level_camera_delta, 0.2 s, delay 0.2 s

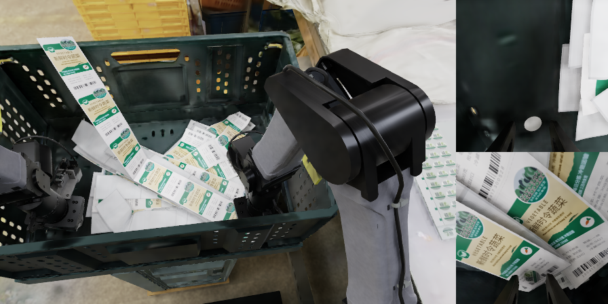R 117 721 166, 8 99 -15, 97 -4 23, 31. L -309 757 175, 0 100 0, 100 0 -5, 38. Camera 588, 6 90 43, 100 -7 0

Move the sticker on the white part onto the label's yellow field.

R501507497498500499492 L501509494497500500493
